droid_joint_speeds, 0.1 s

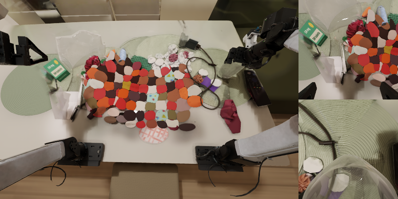R joints -13 106 84 -47 1 0, 417 -413 111, 33 -9 -94, -24 -97 1, 84. L joints 13 76 97 -84 6 12, 270 356 308, 46 1 -89, 0 -100 -2, 95. Camera 54 -8 559, 35 2 -94, 3 -100 -1

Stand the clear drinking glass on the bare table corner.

[0.00, -0.03, -0.03, 0.04, 0.00, -0.01, 0.23, 0.00, 0.00, 0.00, 0.00, 0.00, 0.00, 0.00]
